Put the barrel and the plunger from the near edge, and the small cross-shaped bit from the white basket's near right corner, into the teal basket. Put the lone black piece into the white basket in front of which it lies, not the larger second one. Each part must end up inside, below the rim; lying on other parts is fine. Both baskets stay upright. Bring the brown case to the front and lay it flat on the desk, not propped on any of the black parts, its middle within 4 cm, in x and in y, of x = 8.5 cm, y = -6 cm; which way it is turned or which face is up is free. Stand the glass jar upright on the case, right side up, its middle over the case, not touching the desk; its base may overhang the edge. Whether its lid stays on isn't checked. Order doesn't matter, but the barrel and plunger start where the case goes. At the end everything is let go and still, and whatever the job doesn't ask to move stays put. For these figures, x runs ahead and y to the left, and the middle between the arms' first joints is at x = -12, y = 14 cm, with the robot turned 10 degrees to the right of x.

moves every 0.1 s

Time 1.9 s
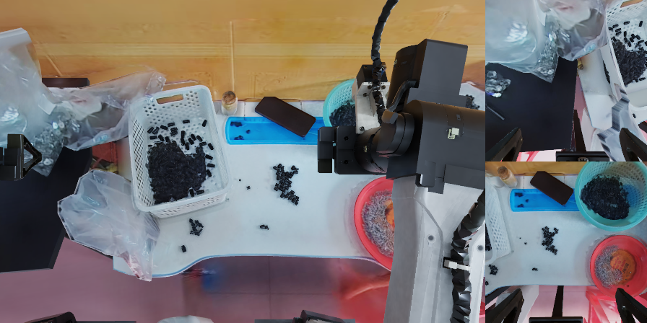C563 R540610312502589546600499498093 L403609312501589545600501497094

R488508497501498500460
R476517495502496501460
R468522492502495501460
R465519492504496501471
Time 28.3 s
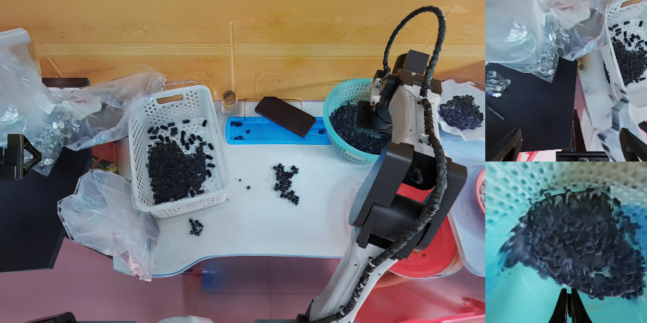C563 R574666359504594533598502482006 L403609312501589545600501497094

R513513509499506497495
R513511509500505497495
R512511509500505497495
R512512508500505497495
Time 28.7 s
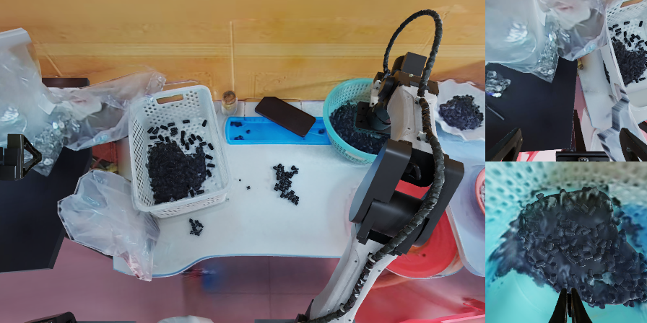C563 R575669360505595532598502479006 L403609312501589545600501497094

R512513508499505497495
R511510508500504497495
R509507507500503497495
R508504506500503497495
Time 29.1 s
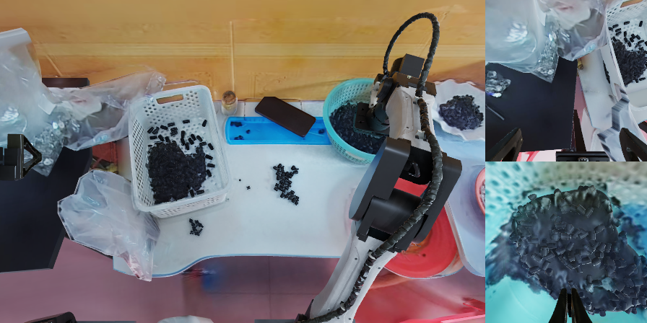C563 R576671361506595531597501477006 L403609312501589545600501497094

R508503506500502498495
R508504505500502498495
R507504505
R506506503
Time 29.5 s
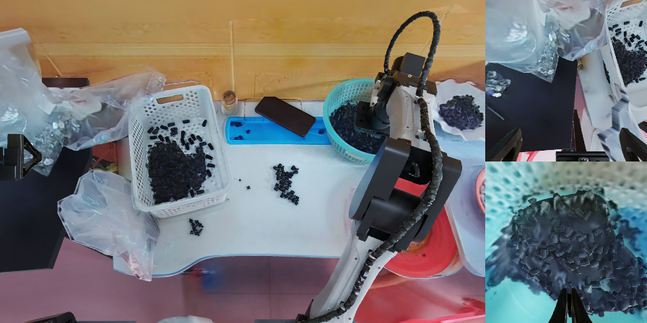C563 R576670362506595532597501477006 L403609312501589545600501497094

R506506503499502498495
R506506503499502498495
R506506503
R506506503
R506506503
R505505503
R504503502
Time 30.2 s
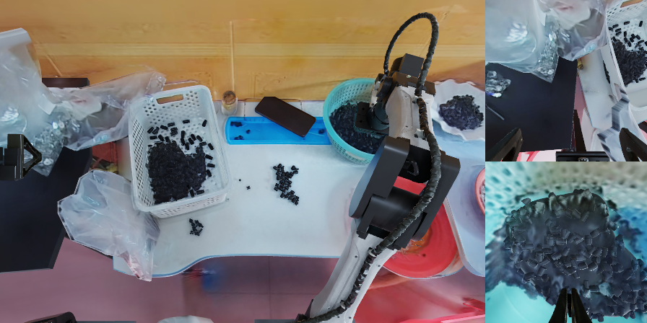C563 R577672362507595531597500476006 L403609312501589545600501497094

R503500502
R502498502
R502498502
R502499502
R501499502
R501499502
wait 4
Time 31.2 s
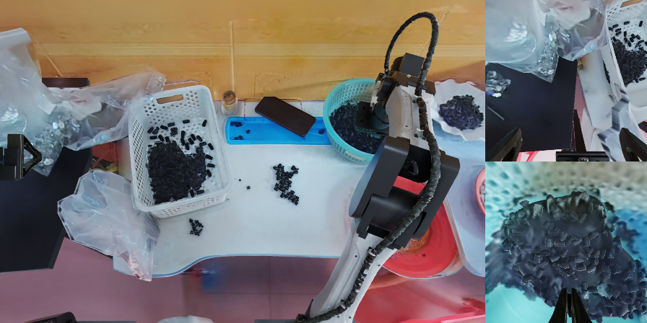C563 R578672362508595531597500476006 L403609312501589545600501497094

hold
hold
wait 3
R501500500501500500519
R500500500501500500519
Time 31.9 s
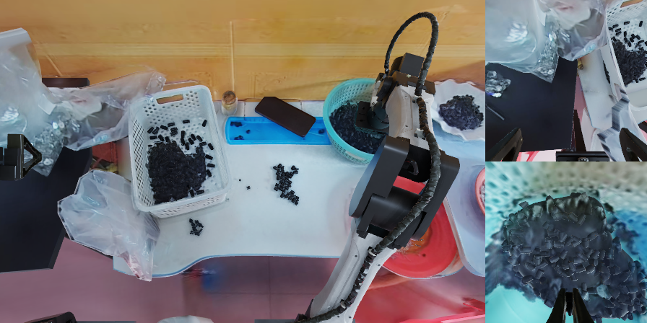C563 R578672363508595531597499475016 L403609312501589545600501497094

R495482496502496501515
R490465491502492502500
R479450480503488502500
R469433473505484502500
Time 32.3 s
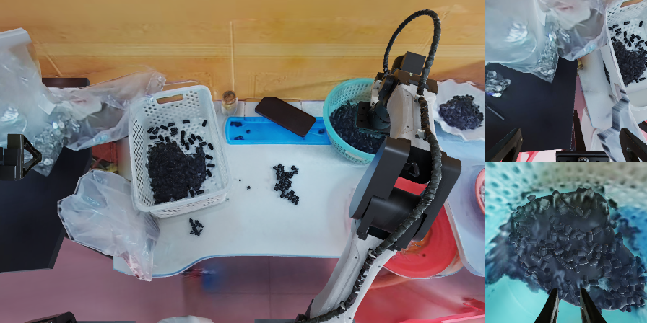C563 R576667360506595531598500480023 L403609312501589545600501497094

R463434468507484501500
R459447466506484502500
R458467466503485503500
R455483467501485503500
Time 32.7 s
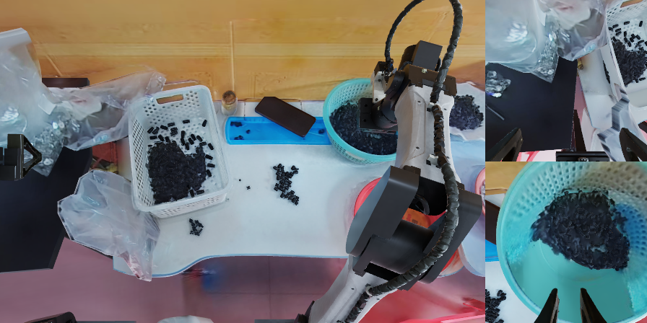C563 R568651351503593538600501492023 L403609312501589545600501497094

R454490466501486503500
R454489466502486502500
R468486479505489501500
R469489481506490501500
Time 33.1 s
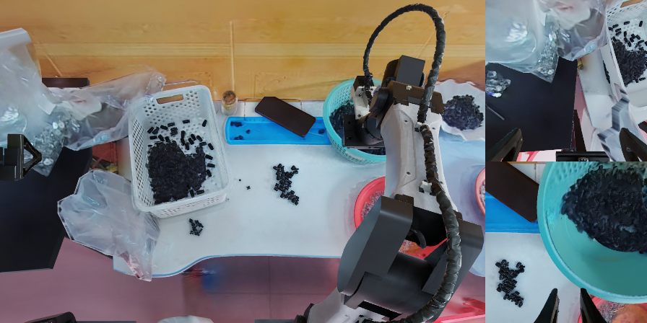C563 R557650341498593536600502502023 L403609312501589545600501497094

R467495479506489501500
R460501471504488501500
R468496480504490501500
R469496482506490501500
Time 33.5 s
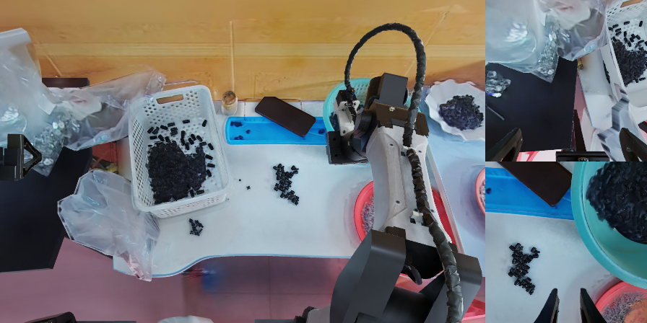C563 R548651334495593537600502509023 L403609312501589545600501497094

R469501480506491501500
R462508472504489501500
R469502480504491501500
R471502483506491501500
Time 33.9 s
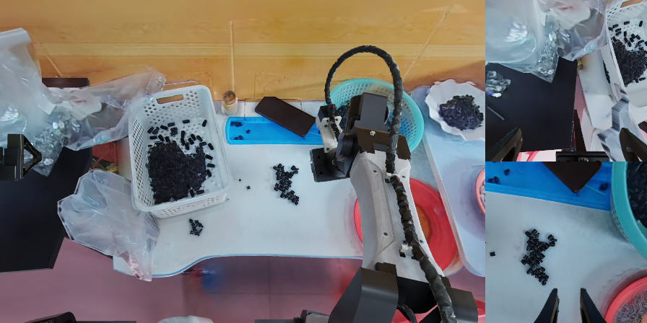C563 R540654327492592538599502517023 L403609312501589545600501497094

R470506481506491501500
R464512473504490501500
R471506480504492501500
R473506482505493501500
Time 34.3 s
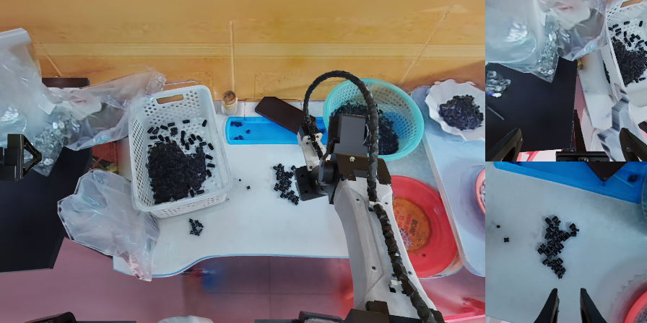C563 R531658320489591539597501525023 L403609312501589545600501497094

R473510481505493501500
R467516474504492501500
R475510480503494501500
R477510482504495500500
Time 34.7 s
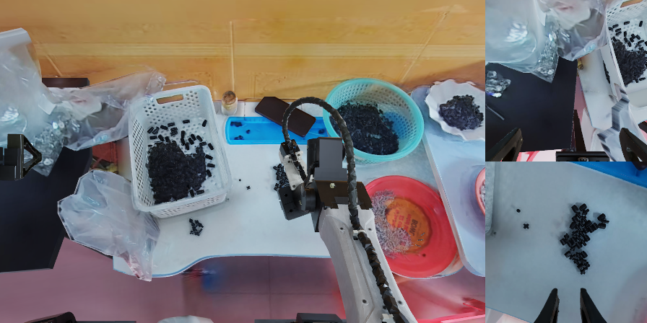C563 R523663313485591539595501532023 L403609312501589545600501497094

R476513482505494500500
R472518476504493500500
R479514481503495500500
R485512488504496500500
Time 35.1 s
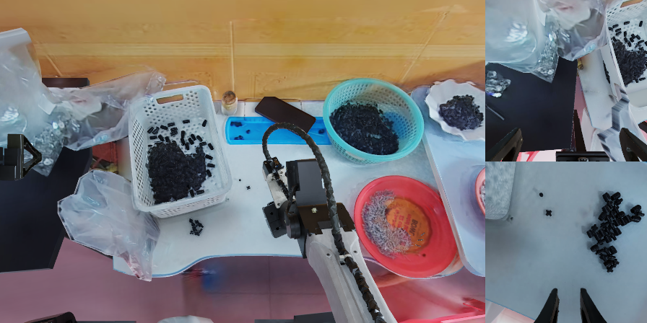C563 R515668306483590539592500539023 L403609312501589545600501497094

R489513491504496500500
R489515490504495500500
R491512491504495500500
R492508494504496500500
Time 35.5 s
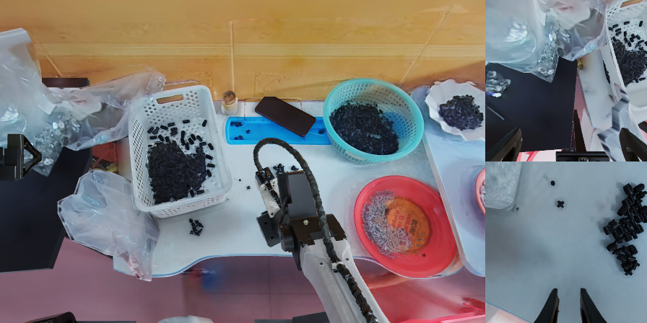C563 R512673304481590539590500543023 L403609312501589545600501497094

R493506495504496500500
R493506495504496500500
R494507494503496500500
R494507493503496500500
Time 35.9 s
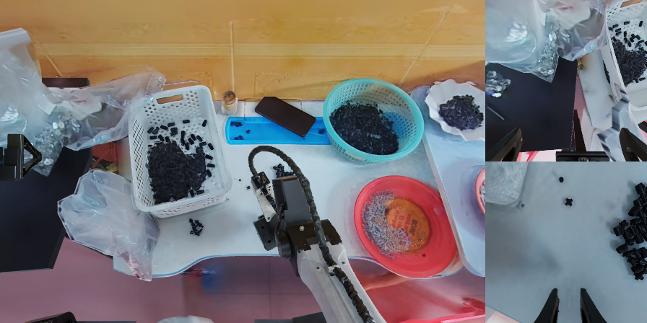C563 R511675303480589540589499546023 L403609312501589545600501497094

R494506494503497500500
R496504494502497500500
R497502496
R499500497
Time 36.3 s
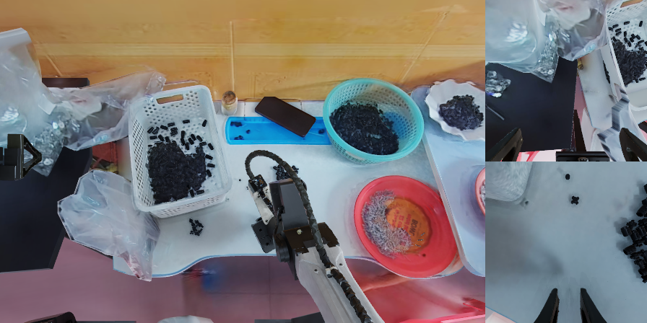C563 R510676302480589541588498548023 L403609312501589545600501497094

R499501496
R499501496
R499501496
R499501496
R499501496
R499501495
R499501496
R499501497
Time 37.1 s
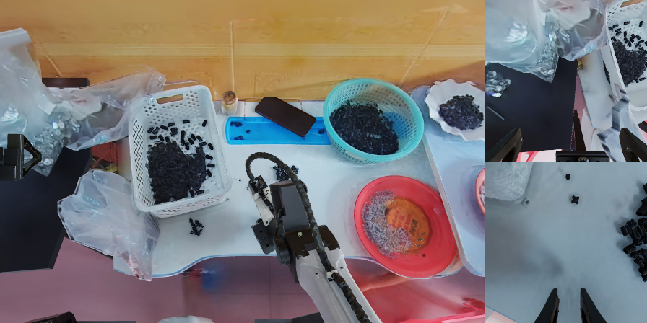C563 R510676302480589541588498548023 L403609312501589545600501497094

R499501498
R499501498
R499501497
R499501497
R499501498
R499500498
R499500498
R499500498
R499500498
R499501498
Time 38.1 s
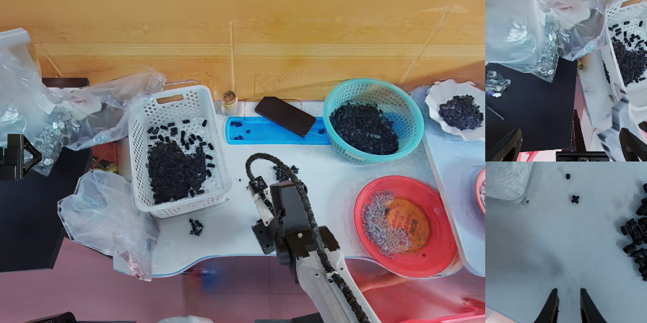C563 R510676302480589542588498548023 L403609312501589545600501497094

R499501498
R499501499
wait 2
R499497509504499504500
R499495518509499507500
